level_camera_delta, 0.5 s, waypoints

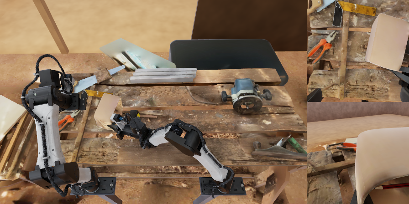R -244 888 462, -94 10 33, 34 4 94, 4. L -355 679 459, 0 88 48, 100 -1 3, 94. Camera 990, -1 83 56, 100 2 0

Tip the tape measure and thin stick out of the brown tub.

R486513499492501474496 L500500500
